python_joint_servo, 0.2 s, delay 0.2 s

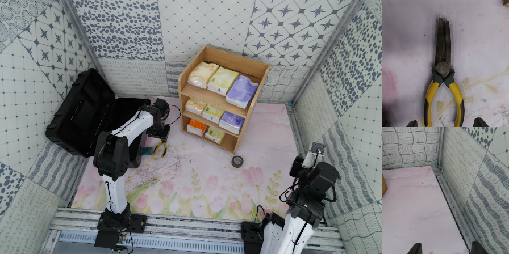R joints -31 30 45 -36 -8 -12, 218 -403 289, 86 -36 -36, -33 -93 16, 46. L joints -17 112 91 -58 -2 -7, 397 188 87, 17 -2 -98, -18 -98 -1, 51. Camera -138 0 959, 57 4 -82, 7 -100 0
right.servo_j([-0.545, 0.517, 0.787, -0.633, -0.144, -0.216])
right.gripper.move(0.046)
left.servo_j([-0.303, 1.952, 1.580, -1.005, -0.038, -0.116])
left.gripper.move(0.051)

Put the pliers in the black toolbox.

right.servo_j([-0.548, 0.515, 0.790, -0.618, -0.153, -0.226])
right.gripper.move(0.045)
left.servo_j([-0.297, 2.043, 1.528, -0.862, -0.038, -0.116])
left.gripper.move(0.052)
